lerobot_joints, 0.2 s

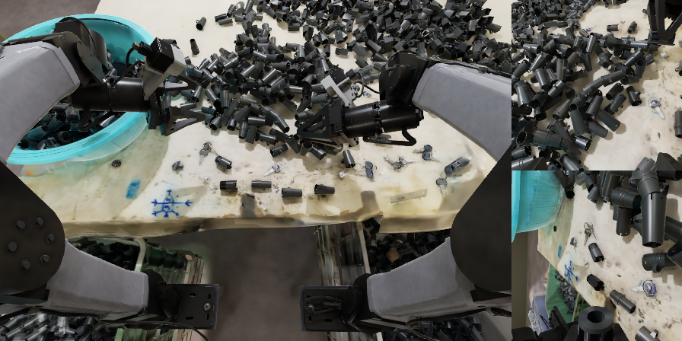R joints -9 101 70 -57 -56 -14, 332 -95 144, 14 83 -55, 18 -56 -81, 22. L joints 14 99 76 -54 63 83, 370 130 198, 31 -84 -45, -95 -29 -11, 77. Camera 52 2 563, 42 1 -91, 1 -100 -1
{"right_j1.pos": -9.1, "right_j2.pos": 100.6, "right_j3.pos": 69.5, "right_j4.pos": -57.3, "right_j5.pos": -56.0, "right_j6.pos": -14.4, "right_grip.pos": 24, "left_j1.pos": 13.7, "left_j2.pos": 99.0, "left_j3.pos": 76.5, "left_j4.pos": -54.1, "left_j5.pos": 63.4, "left_j6.pos": 83.0, "left_grip.pos": 84}

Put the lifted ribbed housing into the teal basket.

{"right_j1.pos": -2.9, "right_j2.pos": 93.0, "right_j3.pos": 59.7, "right_j4.pos": -34.3, "right_j5.pos": -62.4, "right_j6.pos": 8.3, "right_grip.pos": 0, "left_j1.pos": 8.4, "left_j2.pos": 104.0, "left_j3.pos": 75.3, "left_j4.pos": -61.2, "left_j5.pos": 70.8, "left_j6.pos": 98.1, "left_grip.pos": 85}
